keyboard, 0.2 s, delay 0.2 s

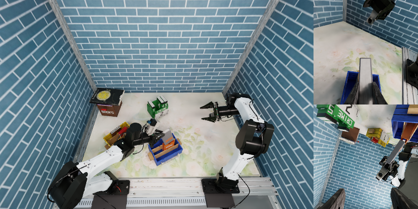R 279 641 474, -93 35 11, 1 34 -94, 64. L 36 691 364, 89 28 37, 44 -27 -86, 20. Camera 895, 1 76 65, 100 -1 0

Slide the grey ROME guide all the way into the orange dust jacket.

L> d1 f1 s3 i1 x20
